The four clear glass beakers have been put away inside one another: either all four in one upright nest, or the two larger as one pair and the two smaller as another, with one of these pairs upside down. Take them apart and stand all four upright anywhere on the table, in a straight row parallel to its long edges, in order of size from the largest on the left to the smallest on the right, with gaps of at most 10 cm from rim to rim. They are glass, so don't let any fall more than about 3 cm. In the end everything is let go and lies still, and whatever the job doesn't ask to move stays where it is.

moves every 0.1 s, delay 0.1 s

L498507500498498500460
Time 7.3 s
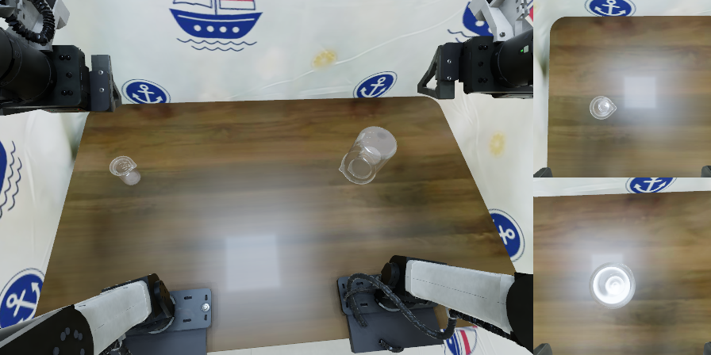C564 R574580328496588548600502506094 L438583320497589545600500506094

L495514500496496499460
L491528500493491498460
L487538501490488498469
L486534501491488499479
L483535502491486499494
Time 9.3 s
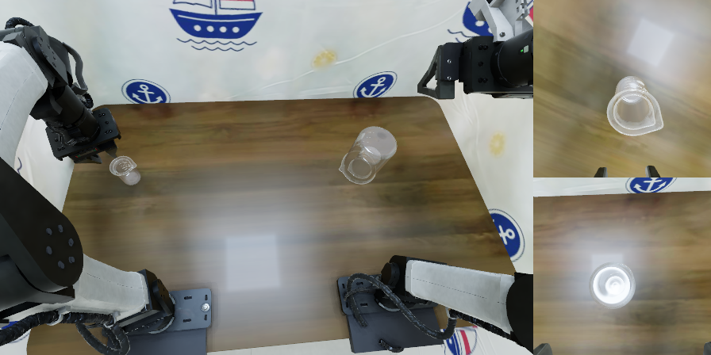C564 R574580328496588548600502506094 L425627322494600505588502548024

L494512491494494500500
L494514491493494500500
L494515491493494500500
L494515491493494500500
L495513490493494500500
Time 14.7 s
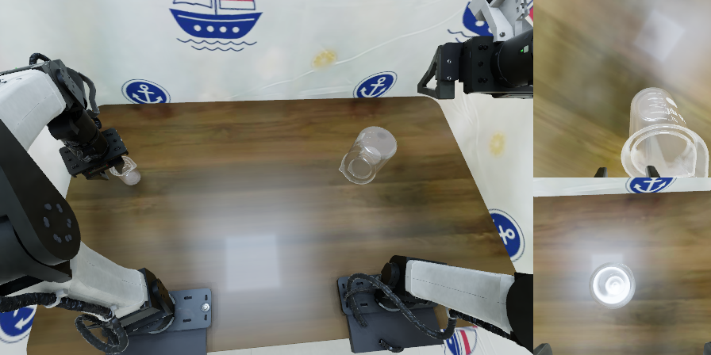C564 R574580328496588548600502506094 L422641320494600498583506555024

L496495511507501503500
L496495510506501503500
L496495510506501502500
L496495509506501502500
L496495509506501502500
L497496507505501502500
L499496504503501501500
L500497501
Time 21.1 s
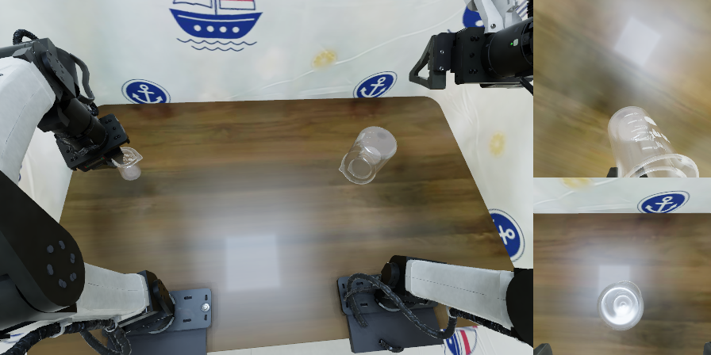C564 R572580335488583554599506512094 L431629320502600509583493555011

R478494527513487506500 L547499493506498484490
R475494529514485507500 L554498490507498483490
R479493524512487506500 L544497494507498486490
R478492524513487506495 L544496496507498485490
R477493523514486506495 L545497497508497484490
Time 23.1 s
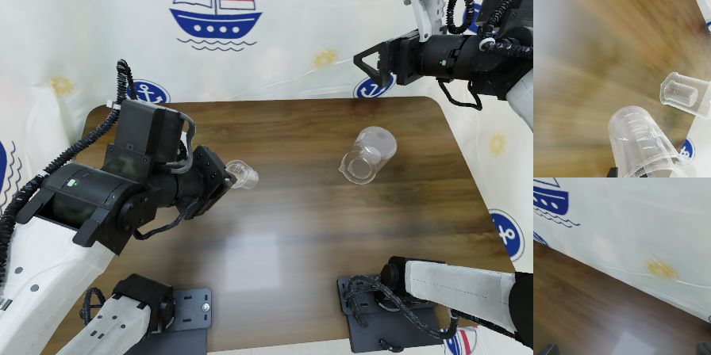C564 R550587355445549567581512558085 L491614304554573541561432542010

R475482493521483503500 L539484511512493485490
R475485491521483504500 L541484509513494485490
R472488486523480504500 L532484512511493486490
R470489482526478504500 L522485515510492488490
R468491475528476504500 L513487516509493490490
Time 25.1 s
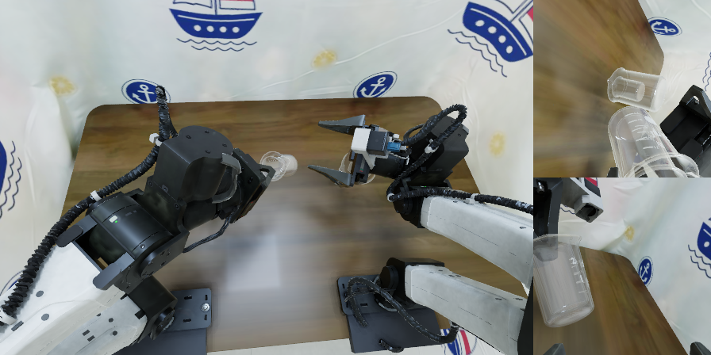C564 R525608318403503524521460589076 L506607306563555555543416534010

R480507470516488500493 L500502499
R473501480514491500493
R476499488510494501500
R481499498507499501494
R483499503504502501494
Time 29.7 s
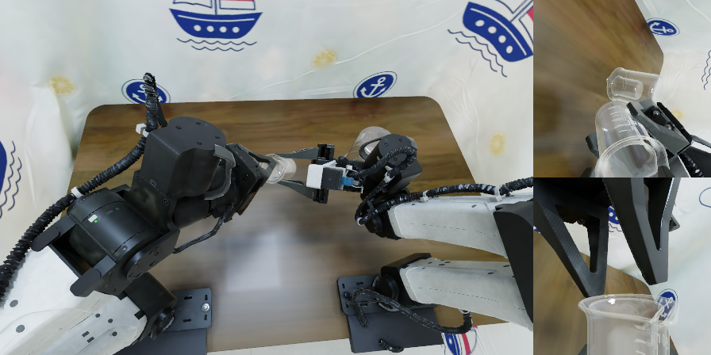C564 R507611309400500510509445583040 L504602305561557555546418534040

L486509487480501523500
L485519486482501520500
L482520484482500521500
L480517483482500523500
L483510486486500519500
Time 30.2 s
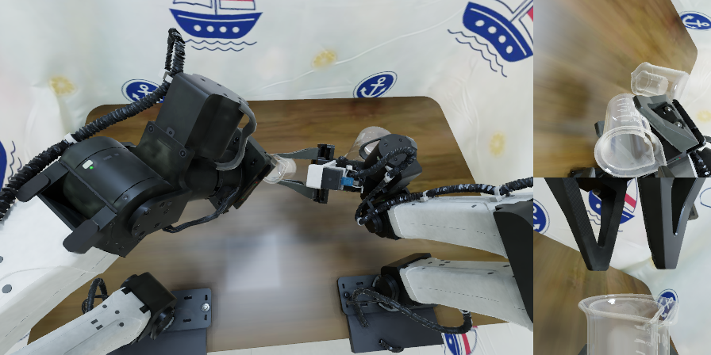C564 R507611309400500510508445583040 L503601304551575543560433544040

L484510487488500518500
L483514485488500518500
L485512487490500515500
L486511490492499512500
L486510490494499510500
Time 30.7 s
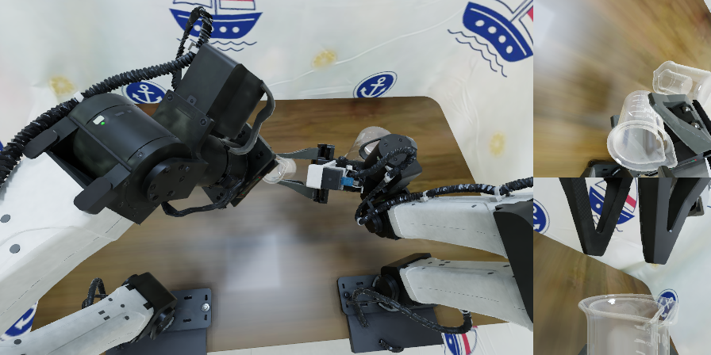C564 R507611309400500510508445583040 L502601302543583535568445549040

L488508492495499509500
L489507493495499508500
L489507494496499508500
L491507494496499507500
L492507494497499506500
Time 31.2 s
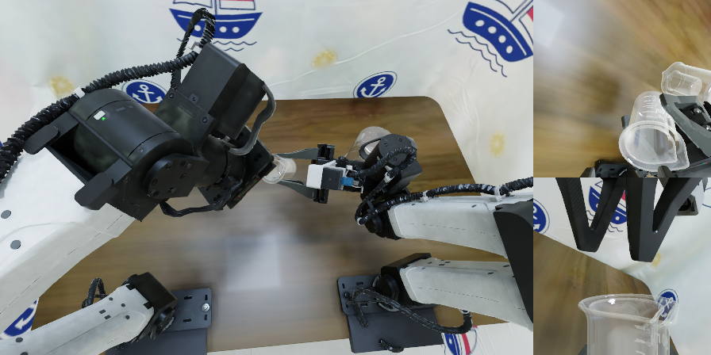C564 R507611309400500510508445583040 L500602301539586533570449550040

L495504495497500504500
L498502497
hold
hold
hold
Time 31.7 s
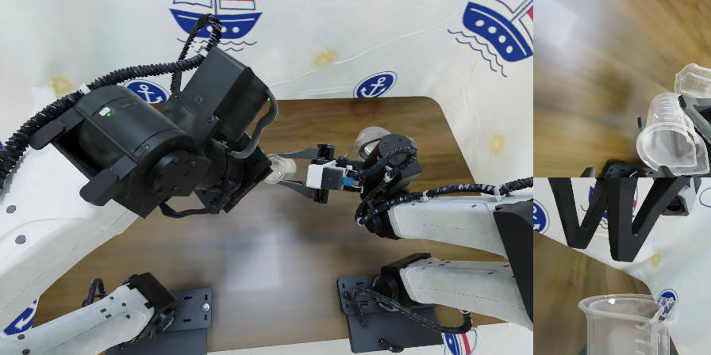C564 R507611309400500510508445583040 L498603300535589531572454552040

hold
L504503502499500501500
L506507503497501502500
L510513505495502504500
L512517507493502506500
L513518508493502506500
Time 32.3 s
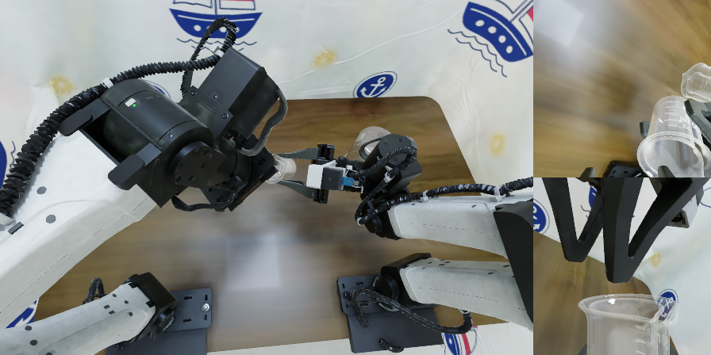C564 R507611309400500510508445583040 L500606301532591526575459552040

L512517508493501506500
L507514505495500504486
L504510503497499503486
R500497501 L500511498498497501493
R499496501 L496514495498494501500
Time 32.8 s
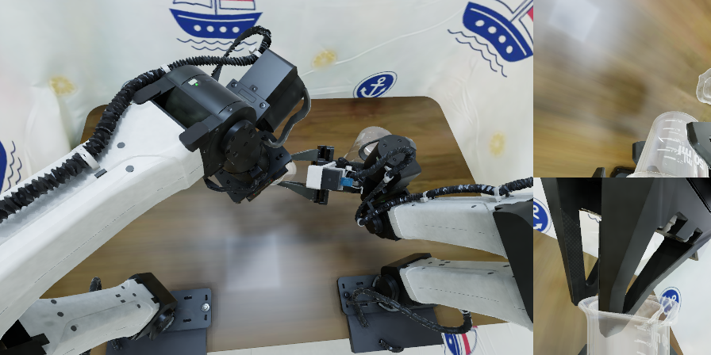C564 R507612309400501510508447584040 L504611303526594520578467554027

R499496501 L495516493498493500500
R500495501503501501490 L494518492498493500500
R500494502503501502490 L493515492497494501500
R500495502503501502490 L493513492496496502500
R500494502503501502490 L490510489496496502500
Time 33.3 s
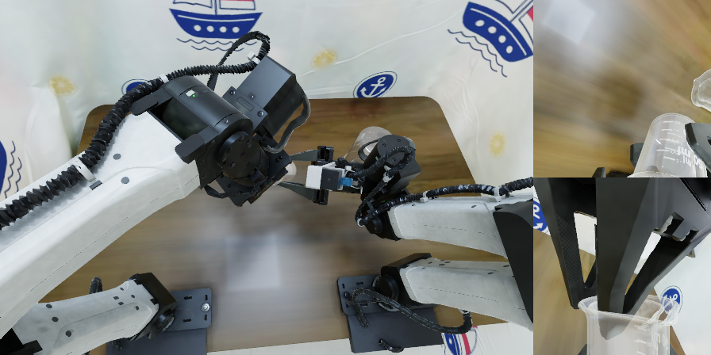C564 R507612309400501510508447585040 L504612304527593523575464556027

R500495501503500502490 L487506487496497503500
R500496501 L484502485495497503500
L482500483494497504500
L481501483494497504500
R499503501497500499490 L480501482493497505500
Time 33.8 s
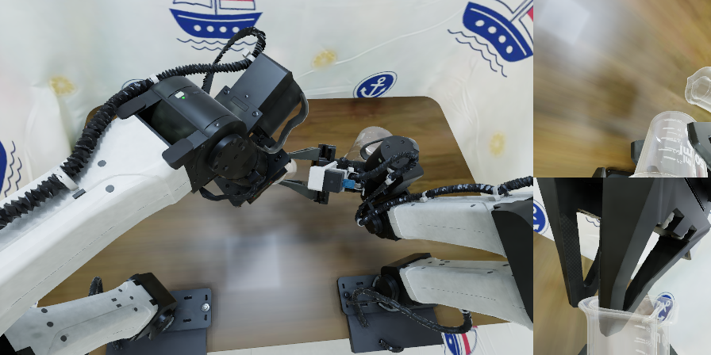C564 R507610308400498509509443582040 L504610303529592525574462555027

R499504501497500499490 L481503483493497505500
R500505501497501499490 L483504483493497505500
R500505502497501499490 L484506485493497505500
R500504502497501499490 L484506485494497504500
R500504502497501499490 L484506486494497504500
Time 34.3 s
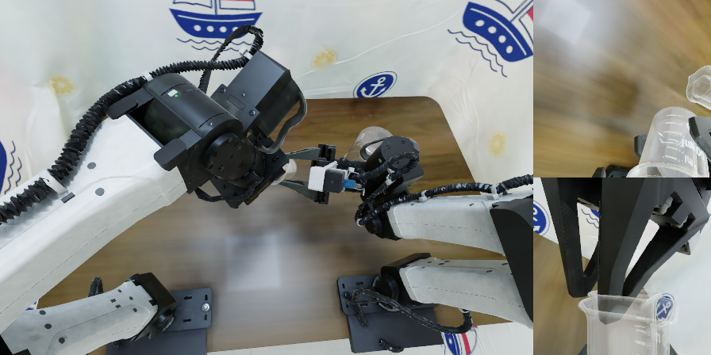C564 R507610308400498509508443582040 L503609302529593525574462555027

R500503502497501499490 L485506486494497504500
R500503502 L486507487494497504500
R500502502 L488508489494498504500
L490509491494499504500
R500499502 L492508492495499504500
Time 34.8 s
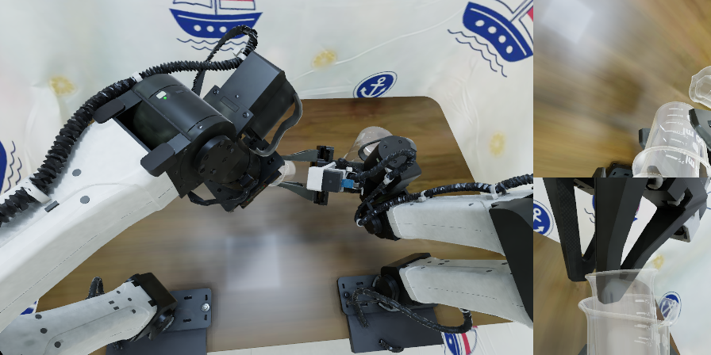C564 R507611308400499508507446584040 L501608300528593524574463557027

R501498502 L493508493496500503500
R501497503 L494508494496500503500
R501497503 L494507494496500503500
R501496503503502501490 L495507494497500503500
R501496503503502501490 L495506494497500503500
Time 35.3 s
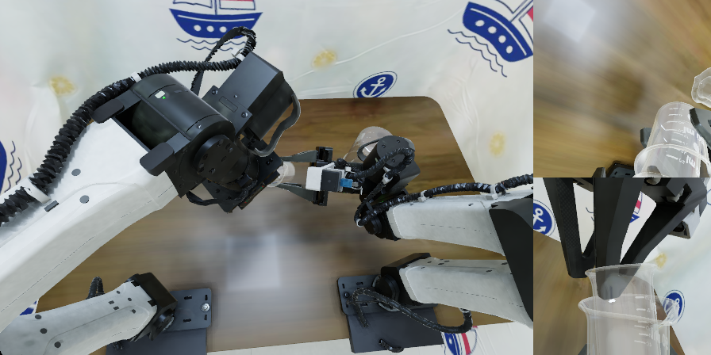C564 R506612308400500508506447585040 L501608300528593523573464557027

R501496503503501501490 L495506495497500503500
R501496503503502501490 L495506495497500503500
R501496502503501501490 L495506495497500503500
R501496502503501501490 L495506495497500503500
R501496502503501501490 L495506495497500503500
R501496502 L495506495497500503500
R501496502 L495506495497500503500
R501496502 L495506495497500503500
R501497502 L495506495497500503500
R501497502 L496506496497500502473
R501498502 L497505496498500502473
R501498502 L494506494497500503489
R501499502 L495505495499500501490
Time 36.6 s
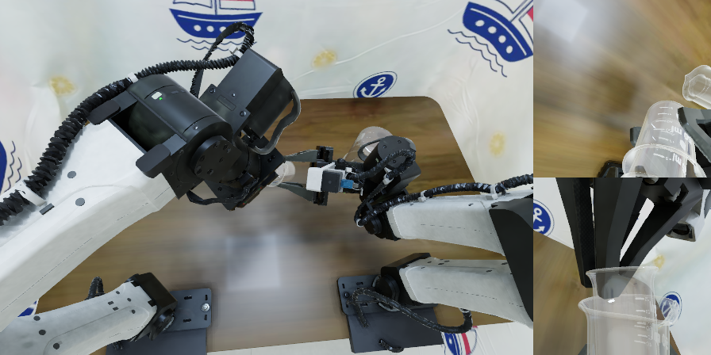C564 R506611308400499508507445583040 L502607301531592525572460556011

L497503497499500501490
L499502498499500500490
R500501501 L500500500499500500490
R500502501 L502498501
R500502501 L501495500500500500490
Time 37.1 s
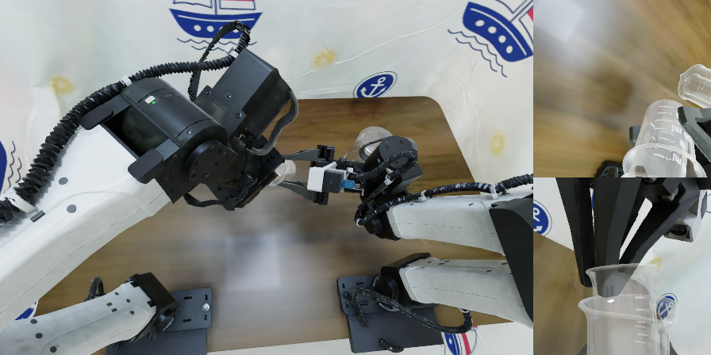C564 R507611308400498508508444582040 L503606301533591527572458556011

R500502501 L501492500
R499502500 L498487497
R499502500 L494483494
R499502500 L488475490
R499502499 L483468486
R499502498 L483467485
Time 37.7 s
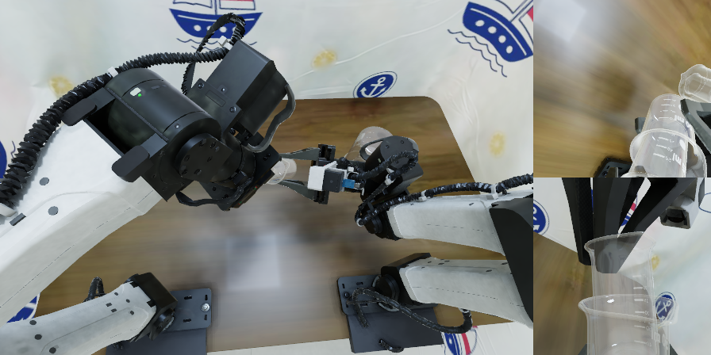C564 R507610309400498510509444582040 L500603300531591526571459557011

R498503497 L486469486
R498503496498498499490 L494478492502502498490
R497504492497496499490 L508476507508503494490
R497506490497495498490 L519472520514503489490
R498506489497495498490 L523470525516503487490
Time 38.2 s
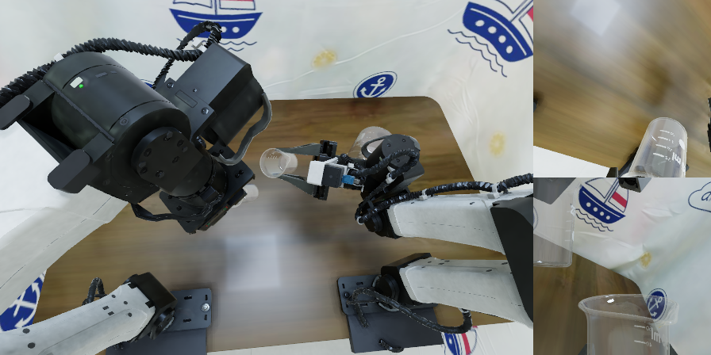C564 R507609311401498514513443581040 L489602289520597514574476563011

R498506491497496498490 L525469528517503486490
R499504492498496499490 L526469529518503485490
R499503492499497499490 L525473527517503486490
R499502494 L522480524514502488490
R499502495 L521484522512502490490
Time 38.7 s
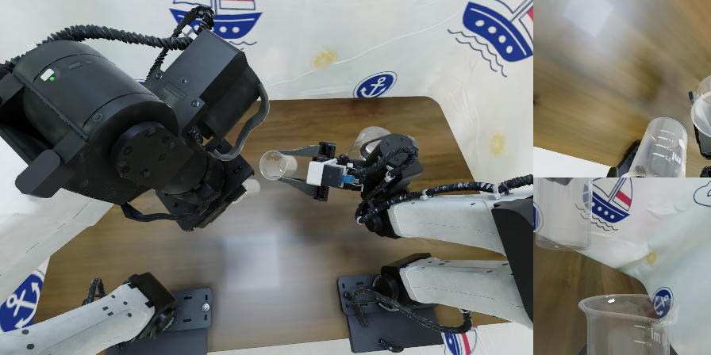C564 R507611310401499512510445583040 L490598290523596518574471561011

R500502497 L519487521510501491490
R500502498 L517490518508501492490
R500502499 L514493514506501494490
L511495512505500495490
L508497508503500497490
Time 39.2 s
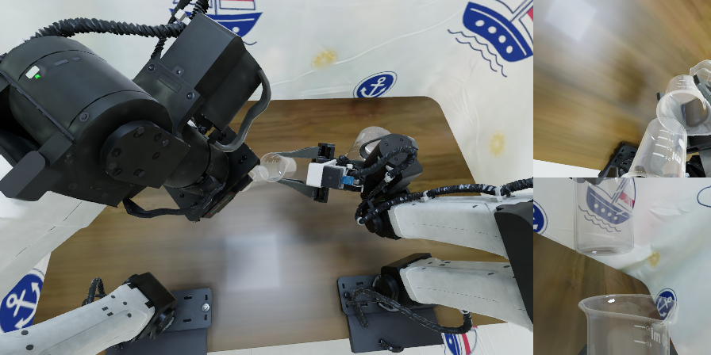C564 R507611309401499511509446584040 L493595294529593524573462558011

L506499505
L503500503
L502501501
hold
hold
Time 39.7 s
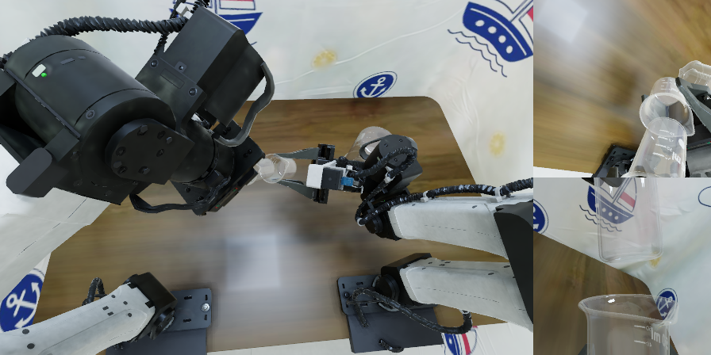C564 R507611309401500510509446583040 L495594296531591527572459557011

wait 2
L500494507499502503490
L501488515498504506490
L501487527499507511490
L498492531498510515490
L495498528498511517490
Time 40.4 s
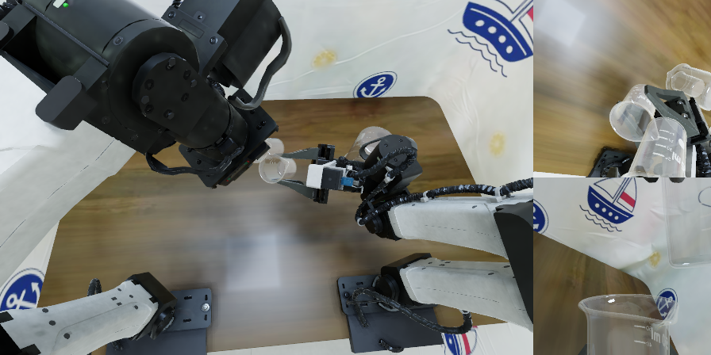C564 R507611309401500510509446583040 L499589304530592527574460553011

L492509527498511519490
L489519528498511521490
L487523527498509521490
L487529526496508522490
L487533525495508522490
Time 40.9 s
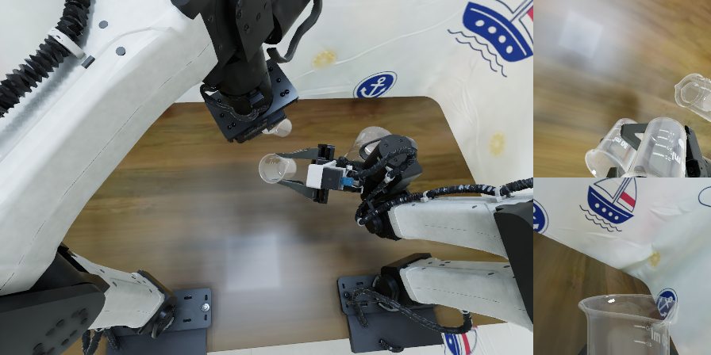C564 R507611309401500510509446583040 L503592317518596522586473543011

L487534523495507521490
L486538521493506522490
L485539520493506521490
L486539520492506521490
L485541519492506521490
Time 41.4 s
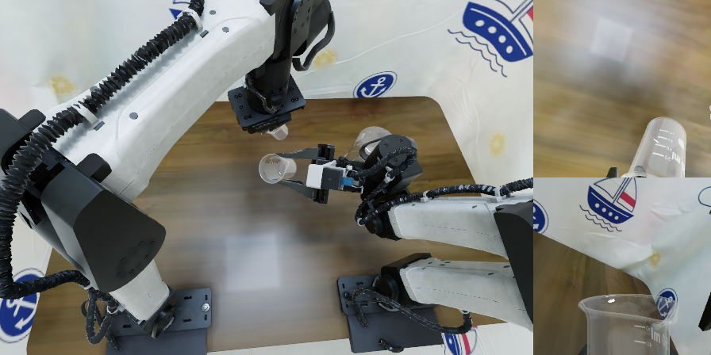C564 R507611309401500510509446583040 L504607327501599514593494536011

L485541518492505520490
L484542516491505520490
L484529511494504516490
L485529511494504516490
L485531510494504516490
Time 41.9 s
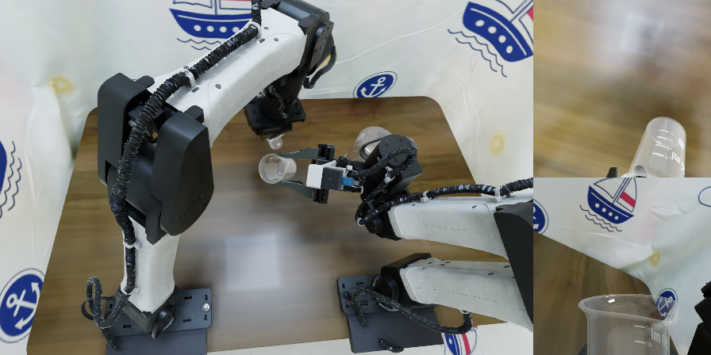C564 R507611309401500510509446583040 L505623334486599504595512530011

L485535512493504517490
L484532507493504516490
L484526504493503514490
L484520502495503512490
L485518501495502511490
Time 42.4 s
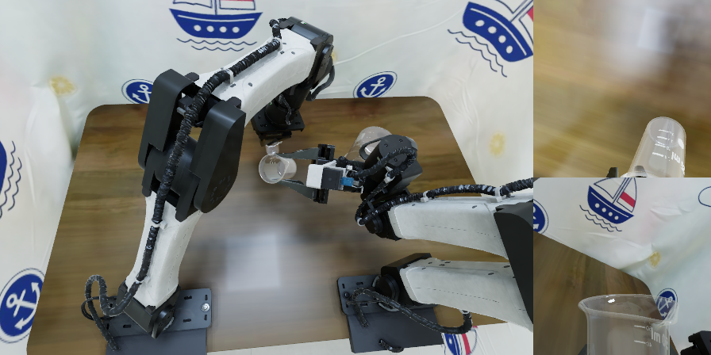C564 R507611309401500510509446583040 L505635337477597499594523526011

L484518499495502511490
L484517499495502511490
L484512499496502510490
L485510498496501509490
L485510498496501509490
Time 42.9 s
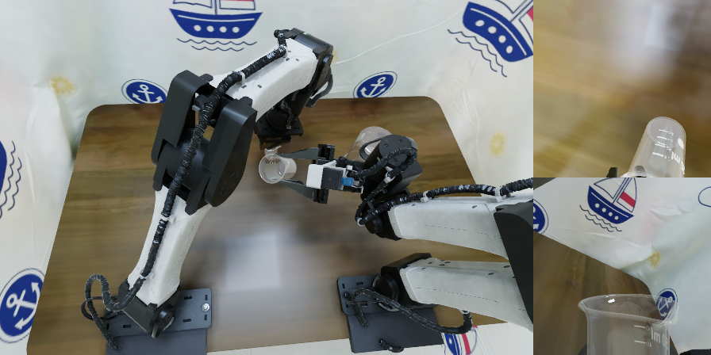C564 R507611309401500510509446583040 L505641338473596496593527524011

L485511498496501509490
L484513497495501510490
L484511497496501509490
L484508497496501509490
L484505497497501509490
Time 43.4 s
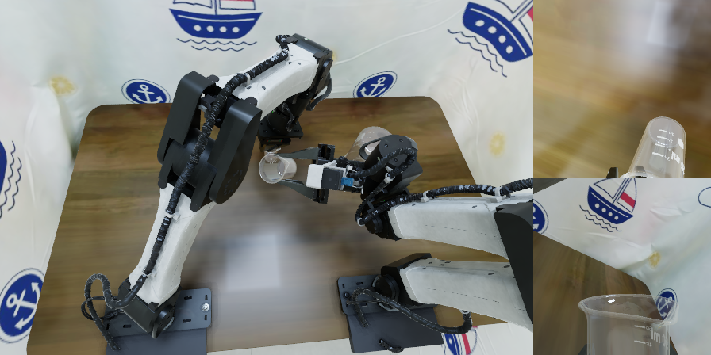C564 R507611309401499510509445583040 L505643338472596495593528523011

L484504496497501509490
L483504496497501509490
L484504496496501509490
L485504495496501508490
L487502494496501506490
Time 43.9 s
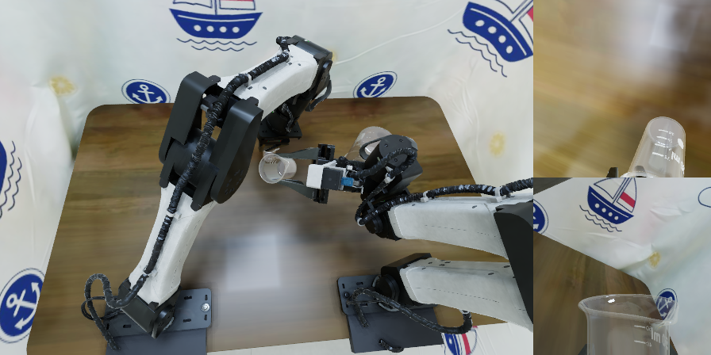C564 R507611309401499510509445583040 L504645339469595495592531523011

L490498494497500504490
L493499494497500503490
L496500494497500502490
L499500496
L500501497
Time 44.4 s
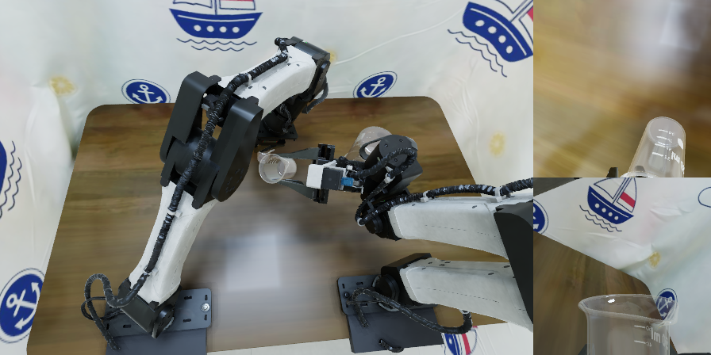C564 R507611309401499510509445583040 L501644338465593493591536522011

L501501499
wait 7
L502500501
L502501502
L502501502501500499519
L501501502501500499519
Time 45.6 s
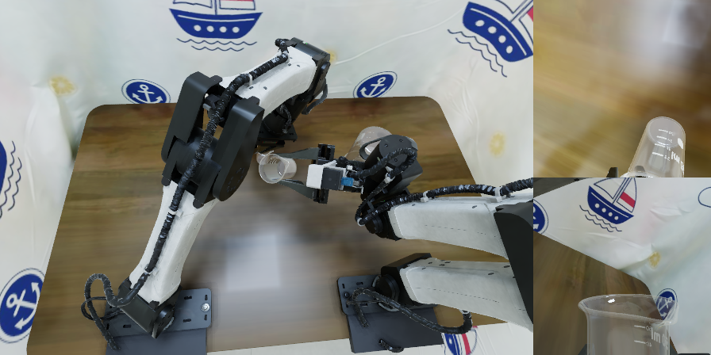C564 R507611309401499510509445583040 L501645338464593492591537521012

L501500501501500499516
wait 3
L501494501
L501488501503500498500
L505474501506501495500
L508460502509501492500
L511441498512506488500
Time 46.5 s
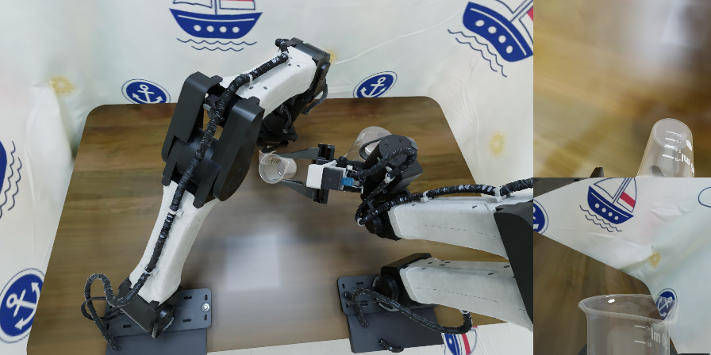C564 R507611309401499510509445583040 L501644338464593493591536521029

L513426494513510484500
L512422487512515482508
L512426479509519482508
L511438473506522484509
L510446470505523485505
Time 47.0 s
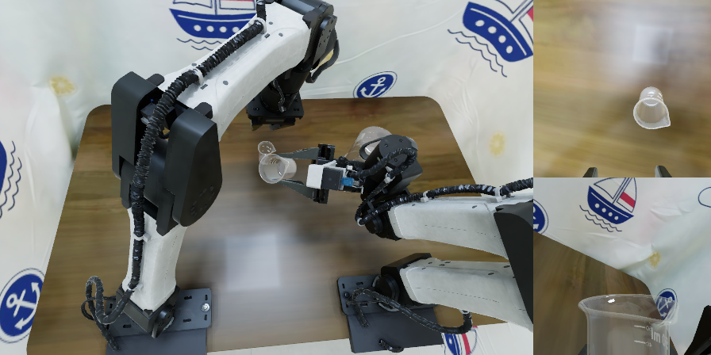C564 R507611309401499510509445583040 L503619337482598512598517513038

L509454469505524486507
L509456469506525486505
L509460469508525486507
L510464471509525485505
L511469473511525485507
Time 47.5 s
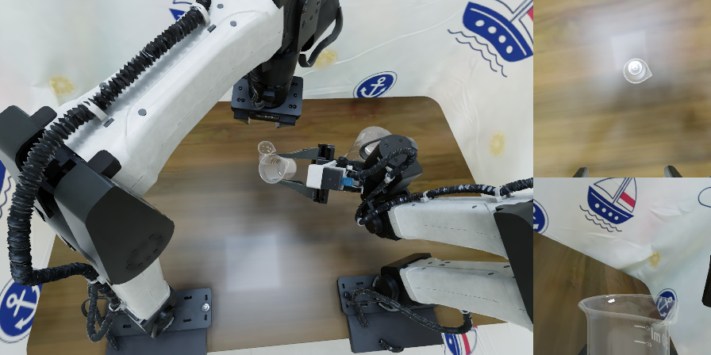C564 R507611309401499510509445583040 L503602326498598519599505488049

L513473477514525484505
L515478479516526483507
L516480481517526483500
L517483483518525483506
L518485483520525483500
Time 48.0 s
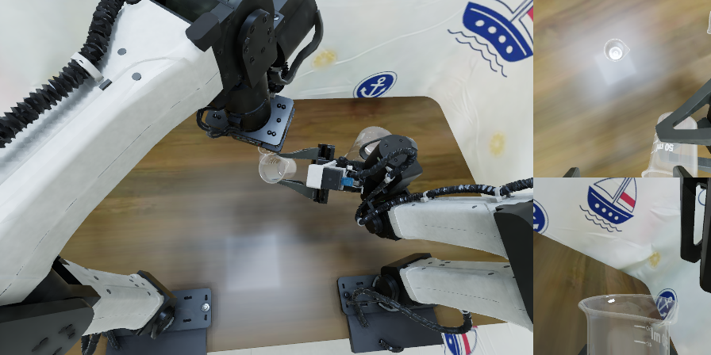C564 R507611309401499510509445583040 L501597314515595527592497461059

L518490483520525483506
L518491485521525483505
L519489493518519484500
L520489496517517485500
L521490498516515486500
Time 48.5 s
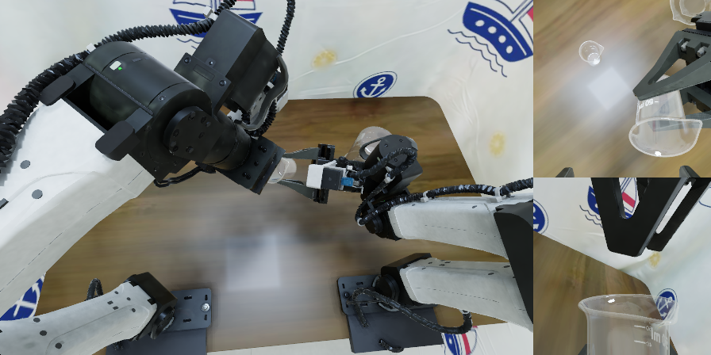C564 R507611309401499510509445583040 L500599305531589534580495440067

L519492496515514487500
L518490497514513487500
L518487499514512487500
L518487499513511488506
L517488499512510488506
